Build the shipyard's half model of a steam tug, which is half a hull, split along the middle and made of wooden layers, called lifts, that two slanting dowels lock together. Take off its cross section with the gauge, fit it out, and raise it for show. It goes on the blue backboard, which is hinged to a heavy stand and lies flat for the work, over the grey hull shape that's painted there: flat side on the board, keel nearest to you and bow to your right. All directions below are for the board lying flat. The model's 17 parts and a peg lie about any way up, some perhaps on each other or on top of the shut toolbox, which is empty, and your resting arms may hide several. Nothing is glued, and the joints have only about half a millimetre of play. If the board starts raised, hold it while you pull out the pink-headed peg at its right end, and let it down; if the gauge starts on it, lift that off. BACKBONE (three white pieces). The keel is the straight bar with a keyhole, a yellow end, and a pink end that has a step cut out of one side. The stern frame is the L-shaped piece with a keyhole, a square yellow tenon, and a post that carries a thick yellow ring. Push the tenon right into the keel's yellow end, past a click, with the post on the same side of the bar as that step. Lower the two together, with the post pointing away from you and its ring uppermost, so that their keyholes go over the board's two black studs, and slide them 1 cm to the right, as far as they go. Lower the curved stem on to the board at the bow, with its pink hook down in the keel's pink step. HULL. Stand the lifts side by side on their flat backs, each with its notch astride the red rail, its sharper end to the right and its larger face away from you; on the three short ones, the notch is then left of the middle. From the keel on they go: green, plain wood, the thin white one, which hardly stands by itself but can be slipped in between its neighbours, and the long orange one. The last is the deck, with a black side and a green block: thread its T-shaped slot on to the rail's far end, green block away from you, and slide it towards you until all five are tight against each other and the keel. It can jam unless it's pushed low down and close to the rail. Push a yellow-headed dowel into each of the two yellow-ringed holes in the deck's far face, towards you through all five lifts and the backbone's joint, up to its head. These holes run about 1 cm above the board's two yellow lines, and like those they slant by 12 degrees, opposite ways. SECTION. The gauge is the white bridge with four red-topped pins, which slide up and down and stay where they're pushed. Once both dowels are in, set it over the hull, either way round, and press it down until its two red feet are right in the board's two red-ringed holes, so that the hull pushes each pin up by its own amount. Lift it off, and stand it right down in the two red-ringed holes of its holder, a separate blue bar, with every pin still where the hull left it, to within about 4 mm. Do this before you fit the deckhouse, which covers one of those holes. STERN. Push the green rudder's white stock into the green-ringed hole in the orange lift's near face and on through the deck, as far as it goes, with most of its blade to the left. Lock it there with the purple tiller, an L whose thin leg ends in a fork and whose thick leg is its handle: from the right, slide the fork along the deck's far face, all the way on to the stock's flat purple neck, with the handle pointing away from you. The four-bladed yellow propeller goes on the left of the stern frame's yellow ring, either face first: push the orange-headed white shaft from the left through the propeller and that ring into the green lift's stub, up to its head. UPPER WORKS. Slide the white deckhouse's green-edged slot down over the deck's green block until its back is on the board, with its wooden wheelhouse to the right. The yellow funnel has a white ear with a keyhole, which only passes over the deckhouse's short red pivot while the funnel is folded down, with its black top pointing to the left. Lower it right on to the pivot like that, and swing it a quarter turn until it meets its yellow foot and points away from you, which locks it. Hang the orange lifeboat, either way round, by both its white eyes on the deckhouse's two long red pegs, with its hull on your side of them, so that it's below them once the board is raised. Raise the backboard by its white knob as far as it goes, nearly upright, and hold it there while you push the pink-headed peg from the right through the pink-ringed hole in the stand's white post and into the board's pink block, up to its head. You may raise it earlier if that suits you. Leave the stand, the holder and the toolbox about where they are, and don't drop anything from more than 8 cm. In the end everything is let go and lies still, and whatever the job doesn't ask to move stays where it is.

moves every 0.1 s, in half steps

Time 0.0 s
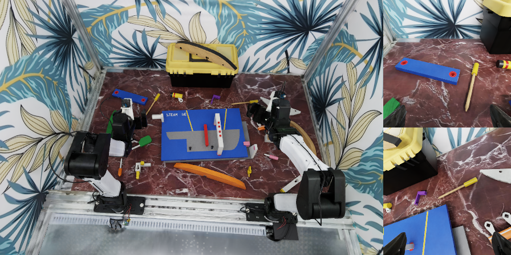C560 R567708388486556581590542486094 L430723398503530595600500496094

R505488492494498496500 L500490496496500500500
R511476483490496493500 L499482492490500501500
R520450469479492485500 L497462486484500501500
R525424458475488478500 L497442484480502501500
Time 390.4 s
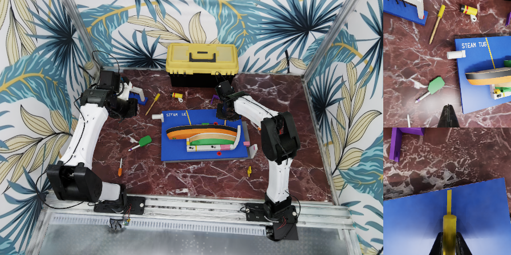C560 R537736396503594535599502485014 L440693374524587542597477492000

R500516440486496501500
R492520440484496499500
R486516439482496497500
R482512439482498497500
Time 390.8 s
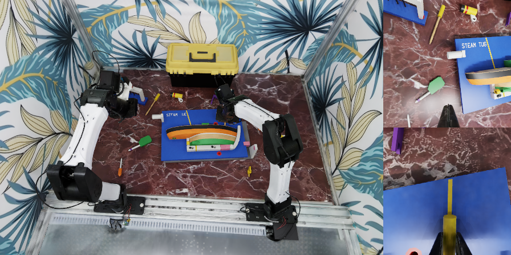C560 R536736393504593536599501486014 L440693374524587542597477492000

R490510437482498497500
R496506432482498501500
R495510430482496501500
R496512434482496503500
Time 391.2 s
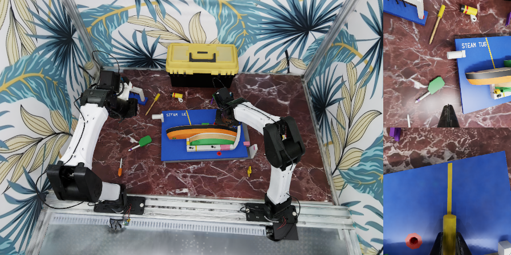C560 R536736388505593536599501485014 L440693374524587542597477492000

R497512448484496501500
R497514454482496501500
R498510462484496499500
R500508468486496499500
R500506474488496499500
R499502478492498501500
R499500484494498500500
R499498488
R499498492496498500500
R499496492
R499498492
R499498492
R499498492
R499498492
R499498492
R499498492
R499498492
R499498492
R499498492
R499498492
R501498492
R501498492
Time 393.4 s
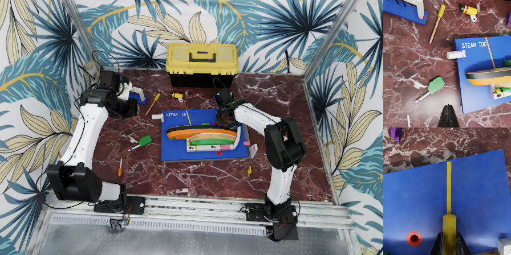C560 R536736388504593537599502485014 L440693374524587542597477492000

R502498494498500500514
R502498494498500500505
R500498494
R494502500
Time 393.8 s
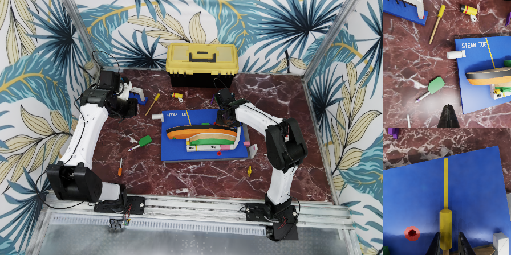C560 R537735387504593535599501484019 L440693374524587542597477492000

R496504502
R496504504
R496504502
R496504504
R496504502
R497506518492500503500
R500508532484500503500
R503510544478502503500
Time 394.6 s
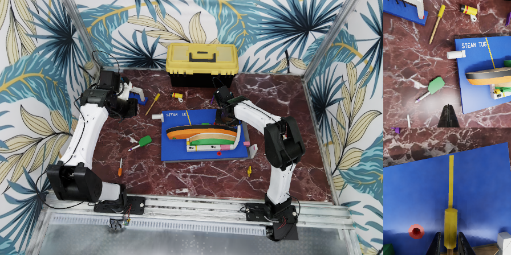C560 R535735387503596529599501486019 L440693374524587542597477492000

R511510549482504503500
R513504547486504505500
R508500538494504502500
R510500535496504502500
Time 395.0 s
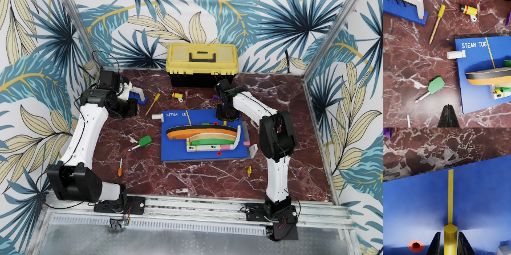C560 R536736391501598519599502485019 L440693374524587542597477492000

R510502533496504500500
R513502541496504500500
R511504545496504502500
R511504545498504502500
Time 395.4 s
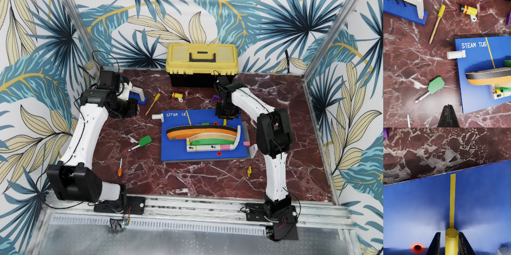C560 R536736393502599513599500485019 L440693374524587542597477492000

R511504539
R510502533
R510502529506504500500
R510502529506504500500
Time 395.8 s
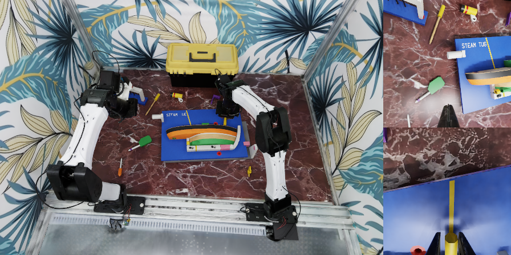C560 R536736394501599511599501484019 L440693374524587542597477492000

R510502531508504499500
R510502531508504499500
R508502528508504499500
R505500522506502500500
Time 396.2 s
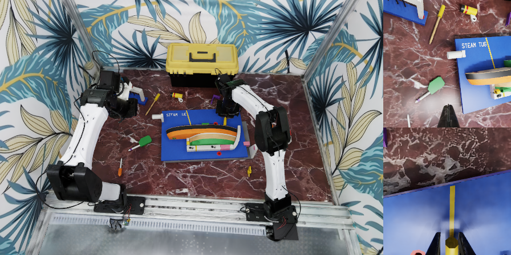C560 R536737395500599511599501484019 L440693374524587542597477492000

R505498518506502500500
R505498512
R502498506
hold
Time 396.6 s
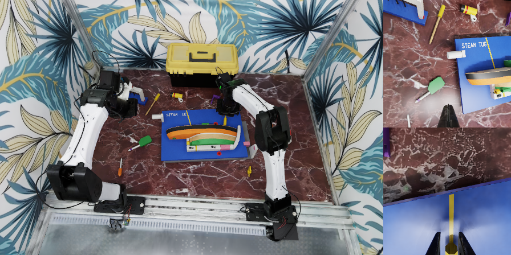C560 R537737397500599514599502483019 L440693374524587542597477492000

hold
hold
R502500498500500500481
R500500498500500500481
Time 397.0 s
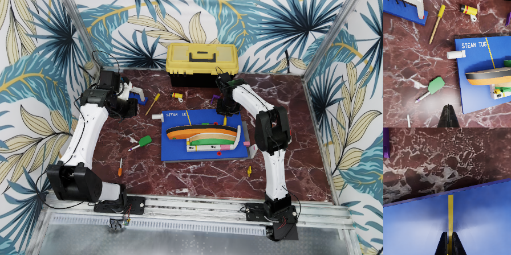C560 R537737398501599514599502483003 L440693374524587542597477492000

R500500498500500500495
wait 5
R499502484496500500500
R498506470492500501500
R497506458490500501500
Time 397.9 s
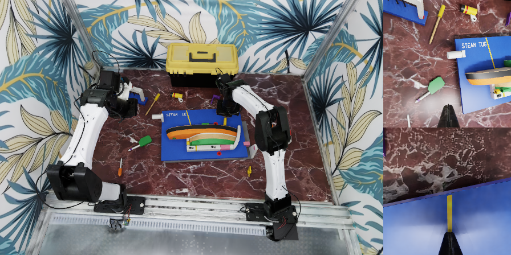C560 R537738397501599514599501483000 L440693374524587542597477492000

R495498452492500501500
R494498438488498501500
R493500426482498499500
R492504408470498498500
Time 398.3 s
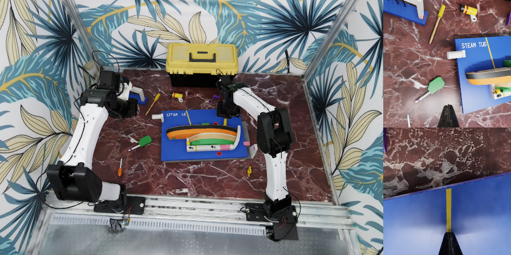C560 R537738395501599516599502483000 L440693374524587542597477492000

R493508394460498499500
R494512380452498497500
R495514366446496497500
R496514374450496497500
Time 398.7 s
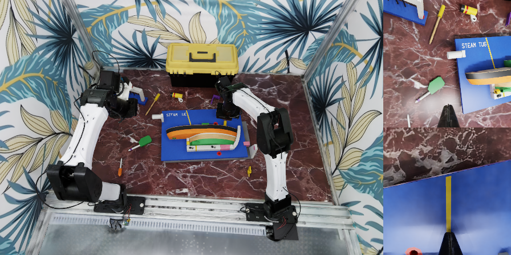C560 R537738393501599513599501483000 L440693374524587542597477492000

R498514376450496497500
R498514376450496497500
R498514376448496497500
R498514376448496497500
R496514376448496497500
R497510398458498499500
R499506422466498498500
R500504440474500500500
R499502452480500499500
R500500464484500499500
R500500464484500499500
R500498472488500501500
R501498480490500501500
R499496486492502501500
R499496490494502500500
R500494496498502502500
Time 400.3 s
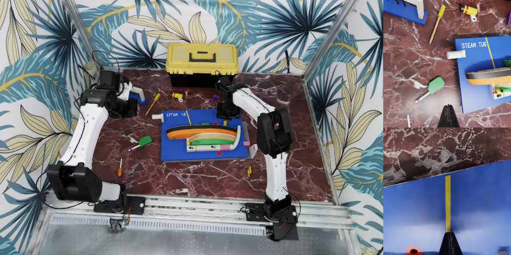C560 R537737393501599513599501483000 L440693374524587542597477492000

R498496504
R499494508502502502500
R496494506
R496496504
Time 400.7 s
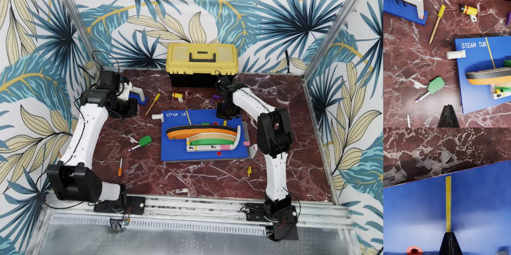C560 R537737393501599513599501483000 L440693374524587542597477492000

R498498502
R498496502
R498496502
R498496502
R498496502
R498498502
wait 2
